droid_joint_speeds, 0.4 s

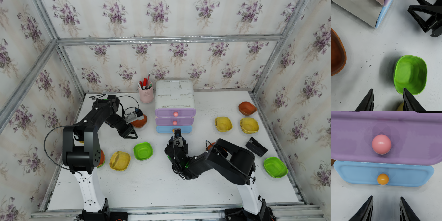R joints 54 121 49 42 51 22, 368 -21 47, 96 -1 -30, 0 -100 2, 43. L joints -3 113 91 -65 31 55, 370 198 91, -3 -53 -85, -85 -44 30, 43. Camera -129 51 877, 64 -2 -77, -3 -100 0

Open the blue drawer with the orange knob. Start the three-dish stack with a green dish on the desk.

[0.00, 0.00, 0.00, 0.00, 0.00, 0.00, 0.56, 0.00, 0.01, 0.01, -0.01, 0.00, 0.00, 0.54]
